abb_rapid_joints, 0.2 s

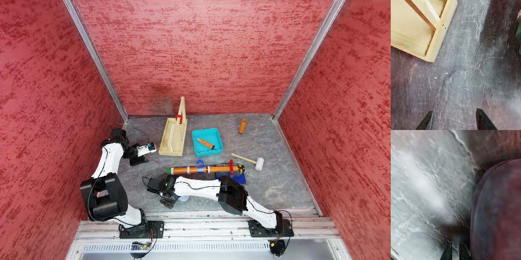R joints 74 140 119 -63 1 13, 132 178 14, 6 11 -99, 87 -48 0, 8. L joints 17 89 69 -59 27 88, 320 321 134, 29 -39 -87, -94 -30 -18, 41. Camera -116 51 888, 64 0 -77, -1 -100 0
T_ROB_R: MoveAbsJ [74.5,140.1,119.4,-62.6,0.9,13.5], vmax, fine, tool0;
T_ROB_R: g_MoveTo 8.1;
T_ROB_L: MoveAbsJ [17.2,88.7,69.2,-59.0,27.0,88.3], vmax, fine, tool0;
T_ROB_L: g_MoveTo 41.4;

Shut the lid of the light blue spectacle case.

T_ROB_R: MoveAbsJ [75.4,139.1,124.1,-65.7,1.9,14.3], vmax, fine, tool0;
T_ROB_R: g_MoveTo 7.9;
T_ROB_L: g_MoveTo 42.3;
